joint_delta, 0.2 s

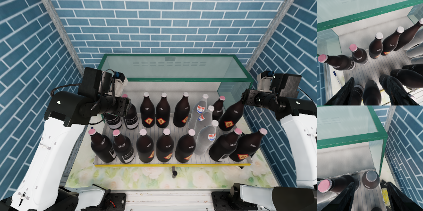R joints -10 78 89 -49 0 0, 375 -380 354, 78 -16 -60, -19 -98 1, 59. L joints -19 79 108 -75 0 0, 300 199 383, 66 -24 -72, -34 -94 0, 60. Camera -61 61 798, 65 -2 -76, -1 -100 1

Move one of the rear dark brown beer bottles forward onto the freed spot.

R499501501494502498501 L500500500500500500499
